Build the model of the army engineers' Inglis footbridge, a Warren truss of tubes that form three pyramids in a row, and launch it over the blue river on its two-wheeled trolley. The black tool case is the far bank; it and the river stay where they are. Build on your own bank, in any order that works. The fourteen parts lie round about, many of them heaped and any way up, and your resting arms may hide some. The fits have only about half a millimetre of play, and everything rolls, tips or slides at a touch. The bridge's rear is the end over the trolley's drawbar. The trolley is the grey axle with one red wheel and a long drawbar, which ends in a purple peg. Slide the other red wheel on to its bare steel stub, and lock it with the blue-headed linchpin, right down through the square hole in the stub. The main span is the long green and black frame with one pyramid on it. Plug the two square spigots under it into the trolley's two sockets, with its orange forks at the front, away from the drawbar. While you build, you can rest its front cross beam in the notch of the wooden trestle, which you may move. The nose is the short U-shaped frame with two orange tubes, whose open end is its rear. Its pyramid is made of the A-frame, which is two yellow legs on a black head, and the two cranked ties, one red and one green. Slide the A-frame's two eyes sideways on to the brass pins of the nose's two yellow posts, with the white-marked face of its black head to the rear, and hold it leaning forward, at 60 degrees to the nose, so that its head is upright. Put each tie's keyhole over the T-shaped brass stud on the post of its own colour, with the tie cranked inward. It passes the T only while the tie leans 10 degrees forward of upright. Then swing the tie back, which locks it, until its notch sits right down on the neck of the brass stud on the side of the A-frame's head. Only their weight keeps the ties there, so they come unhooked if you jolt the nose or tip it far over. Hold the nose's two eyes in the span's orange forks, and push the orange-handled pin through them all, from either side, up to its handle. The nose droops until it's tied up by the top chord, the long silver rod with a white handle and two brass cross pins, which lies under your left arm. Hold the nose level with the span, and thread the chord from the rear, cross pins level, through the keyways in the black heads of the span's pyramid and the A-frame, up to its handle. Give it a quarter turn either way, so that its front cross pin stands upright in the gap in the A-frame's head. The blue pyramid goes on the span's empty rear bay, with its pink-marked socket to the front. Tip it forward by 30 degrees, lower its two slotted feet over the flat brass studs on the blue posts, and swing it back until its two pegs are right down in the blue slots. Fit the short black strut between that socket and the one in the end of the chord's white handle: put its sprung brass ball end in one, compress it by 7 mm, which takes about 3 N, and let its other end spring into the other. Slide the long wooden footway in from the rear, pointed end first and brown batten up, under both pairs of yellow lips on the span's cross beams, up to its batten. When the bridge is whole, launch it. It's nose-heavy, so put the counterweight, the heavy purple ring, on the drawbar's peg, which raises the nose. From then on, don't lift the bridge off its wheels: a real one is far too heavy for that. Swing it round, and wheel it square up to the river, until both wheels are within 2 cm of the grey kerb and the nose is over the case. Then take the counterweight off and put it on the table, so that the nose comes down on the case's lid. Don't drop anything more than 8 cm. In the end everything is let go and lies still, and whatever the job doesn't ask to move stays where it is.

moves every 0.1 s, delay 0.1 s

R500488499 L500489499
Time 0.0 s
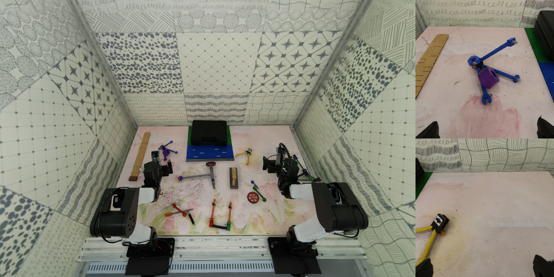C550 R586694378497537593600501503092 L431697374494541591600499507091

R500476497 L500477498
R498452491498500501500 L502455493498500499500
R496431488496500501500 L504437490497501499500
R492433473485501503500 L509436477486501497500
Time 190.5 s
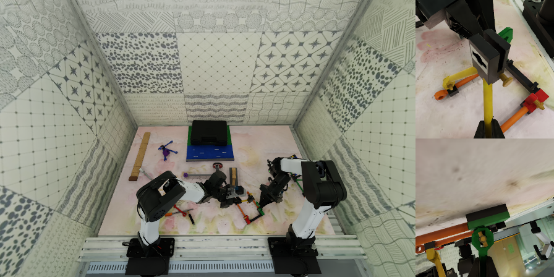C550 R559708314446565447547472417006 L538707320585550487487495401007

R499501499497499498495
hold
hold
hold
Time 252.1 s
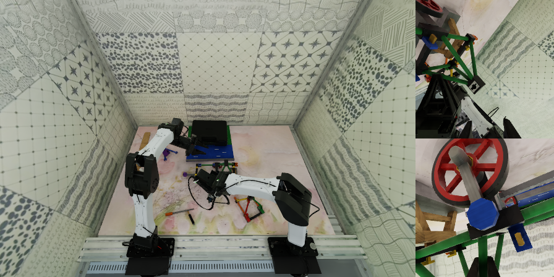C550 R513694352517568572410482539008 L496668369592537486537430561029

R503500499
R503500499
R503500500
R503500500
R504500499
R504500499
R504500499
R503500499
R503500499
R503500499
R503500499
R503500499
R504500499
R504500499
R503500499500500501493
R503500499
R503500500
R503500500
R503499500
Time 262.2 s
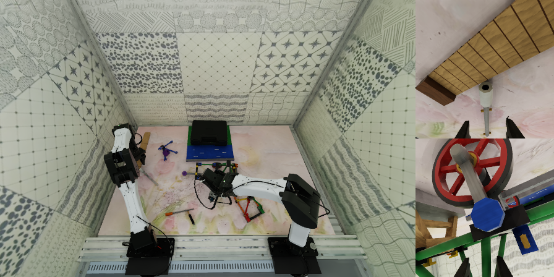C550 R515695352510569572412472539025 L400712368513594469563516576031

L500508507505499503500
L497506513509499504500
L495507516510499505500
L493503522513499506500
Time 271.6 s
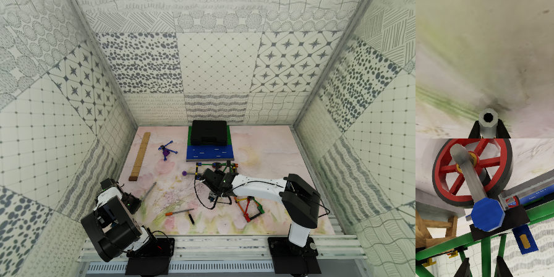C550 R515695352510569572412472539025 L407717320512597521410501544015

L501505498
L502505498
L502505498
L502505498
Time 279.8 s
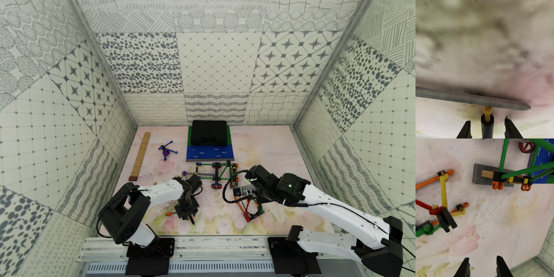C550 R547674326492588547487452587025 L475719305513596476586500550031

hold
L500499500500500500469
L500499500500500500469
L500500500500500500488
L500500500500500500491
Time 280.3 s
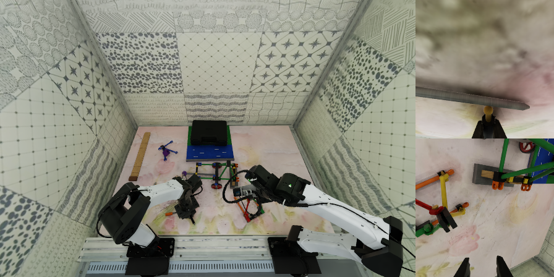C550 R547674326492588547487452587025 L475718305513596477586500550010

L500500500500500500491
L500500500500500500491
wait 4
L501491502501500499491
L503483503502500498491
L506474501502508499491
L508469499503516500491
L513476492500527502491
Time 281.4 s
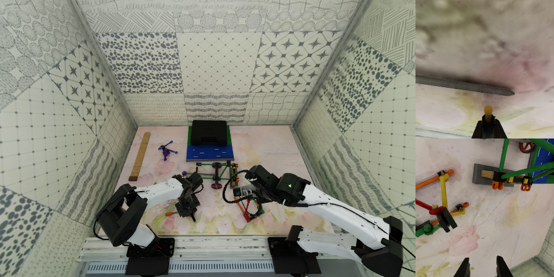C550 R547674326492588547487452587025 L478712307514597478589497546010

L515485486498534503491
L516497484497536504491
L517505485497537504491
L510511490498527503491
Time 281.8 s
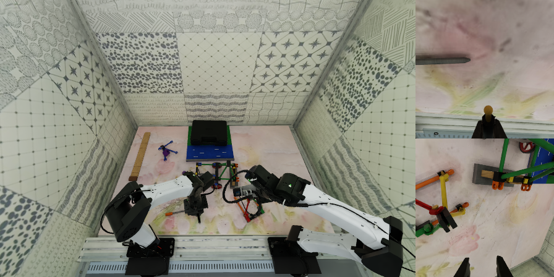C550 R547674326492588547487452587025 L486709304505597474599498514010

L505514495499517501491
L498514499500509501491
L498514501501505500491
L497512500500503500491
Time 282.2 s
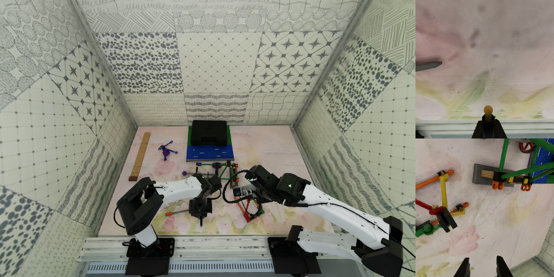C550 R547674326492588547487452587025 L488712303501596473600499501010

L496509499
L496507498
L495506498
L495506498
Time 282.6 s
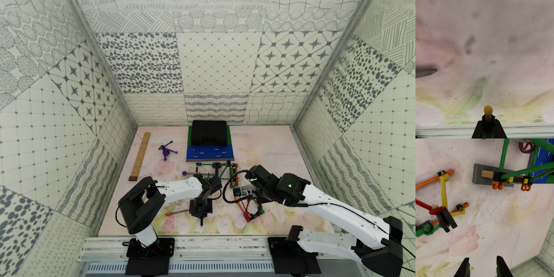C550 R547674326492588547487452587025 L489713303501596473600499500010

L495506498
L496505498
L498503499
hold
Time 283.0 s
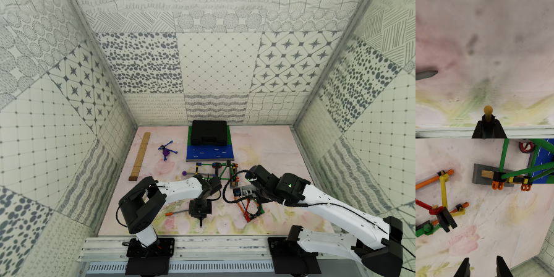C550 R547674326492588547487452587025 L488714302500596473600499499010

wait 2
L499503500
L499506500
L499507500
L500508500501500500491
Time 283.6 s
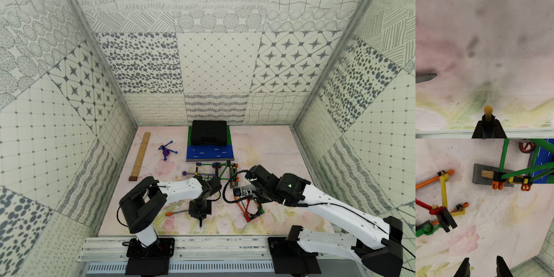C550 R547674326492588547487452587025 L487716302500596472600500499010

L501508501
L501508501
L502506502
L502503502
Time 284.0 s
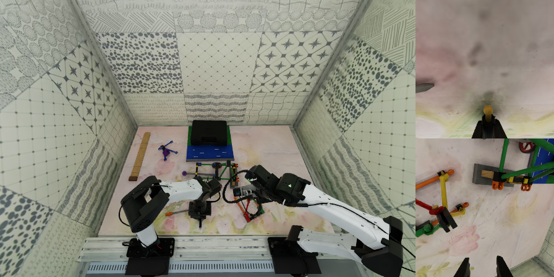C550 R547674326492588547487452587025 L487718302500596473600500498010

L502501502
hold
hold
L501500501501500500514
L501500501501500500512
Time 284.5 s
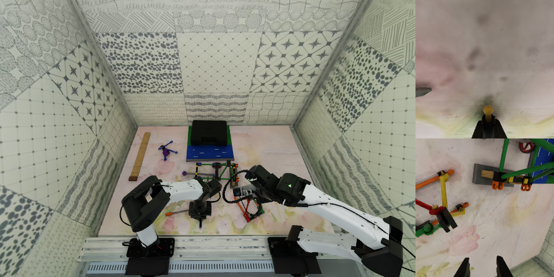C550 R547674326492588547487452587025 L487719302500596473600500498011

L501500501501500500510
hold
hold
hold
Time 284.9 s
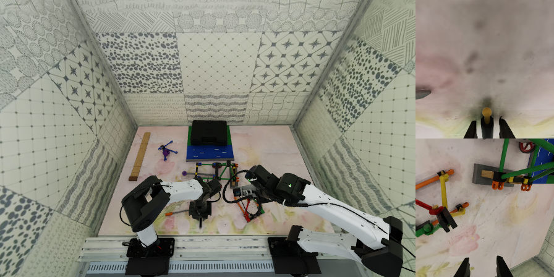C550 R547674326492588547487452587025 L488719303500597474600499498021

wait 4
R499493498500505501500 L500490504500498500500
R498486496501511502500 L500480509501497499500
R503483488499524506500 L498469514499490498500
R509482481498534509500 L495460518498484497500
R517488476496543511500 L483464523496474497500
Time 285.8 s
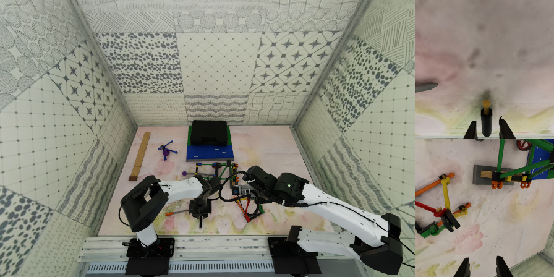C550 R546671323495588547502453588025 L487714306502597474600499504021

R522494474495549510500 L473472524494468499500
R522501476495551510500 L465480520492462498506
R520504478496552510500 L464482516492460497506
R518508482497552510500 L463484505492458495506
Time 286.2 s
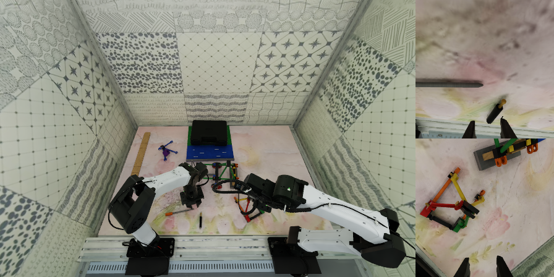C550 R550671314506591541544461581025 L477708316513596474592498540026

R514511485498552510500 L462487496491458494500
R512516488498552511505 L463491488491457493500
R510520490497552511505 L465493485492457492500
R509522491496551510500 L469494484493457492505
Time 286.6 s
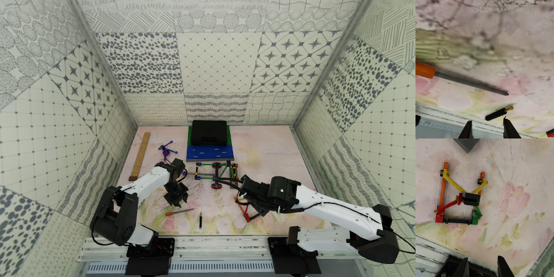C550 R553676311514593533580470551029 L463706315529593478564499577029

R507522492496551510500 L471494486494457491505
R505522494496550511500 L474495487495457491505
R503523494497550511500 L475496487495457492500
R502523495497549511500 L477497487496459492500
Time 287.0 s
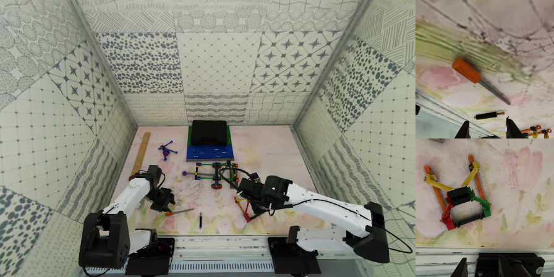C550 R554683309517596521598481508029 L451705312541591492522499597035

R501524496496549511500 L479498488496460492500
R501524496496549511500 L484502489497467493500
R500524496496549510500 L489505491498473493500
R499525496496548510500 L498507494499485494500
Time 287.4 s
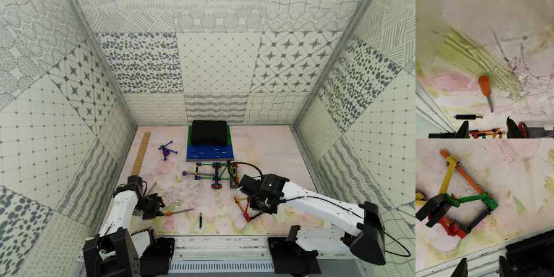C550 R555690308514599510592491462029 L443707308545589507484501599035

R499527496496548510500 L503508497500493495500
R499528496496547510505 L505504501501498497500
R498529496497546510505 L504501504502499497500
R497526498498539509500 L503499504502499498500
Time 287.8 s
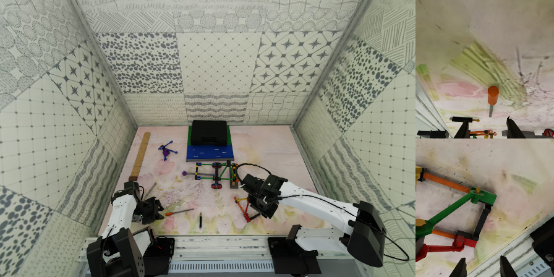C550 R555700306507600500567495425033 L443709307546588507479503598035

R497524499499533508500 L503499504502499497500
R497517501500521506500 L503498503502499497500
R497513501501513504500 L503498503502499497500
R498507501501507502500 L503499502
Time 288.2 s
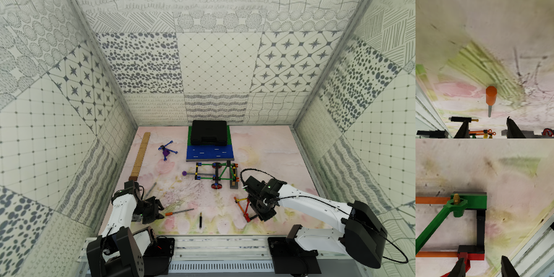C550 R554707306500600497546498411033 L443709307547588508479503598035

R500503501501504500500 L502499501
R502501500
R504500498
R505500498
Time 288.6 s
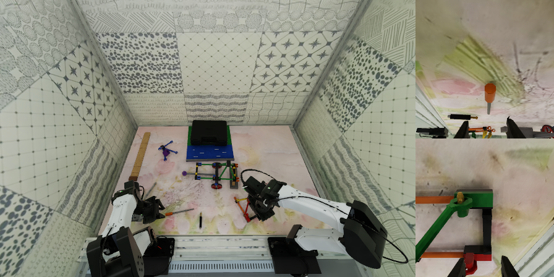C550 R553707307498600499544500410033 L444709308549587509479502598035

R506500497
R506500497
R505500497
R505500498
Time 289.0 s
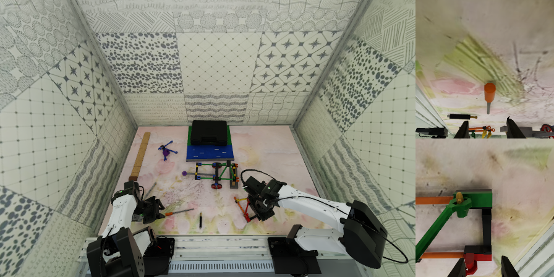C550 R553707306499600498543499410033 L444709308548587509478502598035

R504500499
R503500500
hold
hold
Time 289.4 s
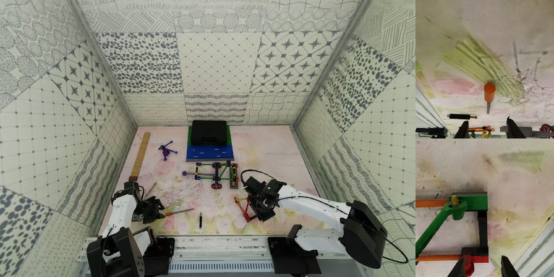C550 R554707306500600498543498410033 L444709308548587509478502598035

hold
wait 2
R500509499500499500500 L504507502
R499516499500498499500 L507512504
R498516500 L506513505
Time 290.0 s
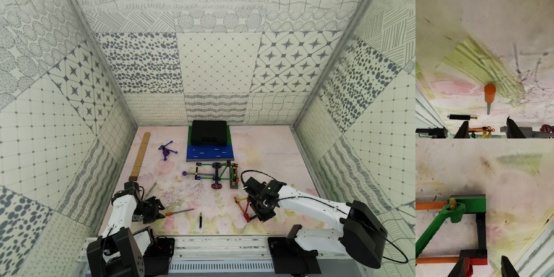C550 R556709305502600497543497410033 L445710307549587508480502598035

R496515503 L505512507
R494514505 L503511508501498501500
R495514504501498501500 L504510507
R494511504 L503507506
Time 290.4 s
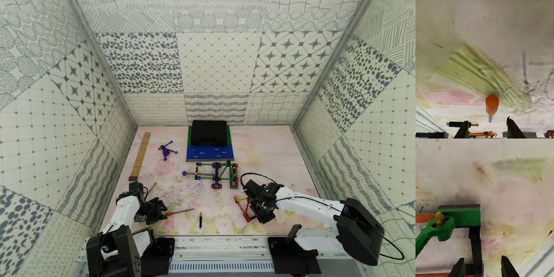C550 R556714305503600497543496410033 L446714308548587508480502598035

R494509504 L502507506
R495509504 L502508505
R496511503 L503509504
R496511502 L504509504
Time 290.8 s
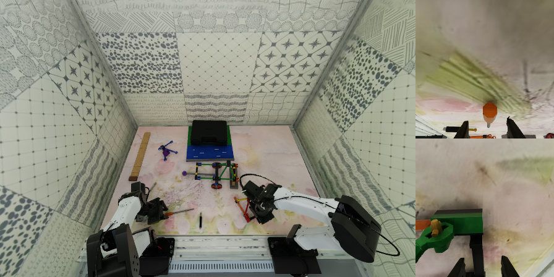C550 R556716305503600497543496410033 L447716308548587509479502598035

R496508503 L503506504
R495505503 L501503504
R496503503 L501501504
R496503502 L501501503
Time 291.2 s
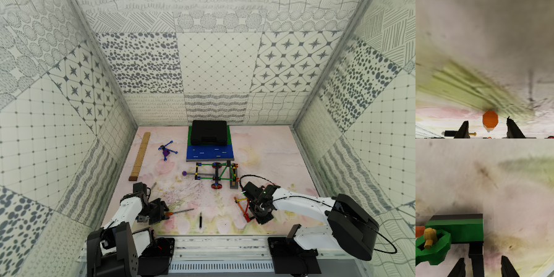C550 R556718305502600497543497410033 L447717309548587509479501598035

R497503502 L501501502
R497502501 L501501502
R498502501
R498501501
